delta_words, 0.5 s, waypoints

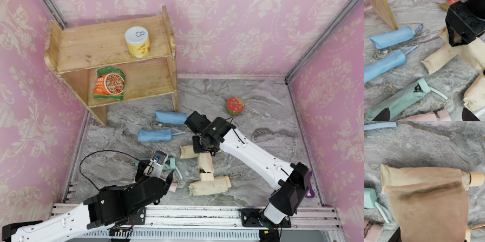R 91 753 237, -4 99 12, 99 3 10, 45. L -68 666 135, 37 65 66, 87 0 -49, 76. Camera 894, 0 90 43, 100 0 0

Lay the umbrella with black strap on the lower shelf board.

R right 10 up 9 away 37 tipaway 2 cw 37 tipright 3 close 19 L right 55 down 19 near 47 tipnear 5 cw 1 tipleft 6 open 1
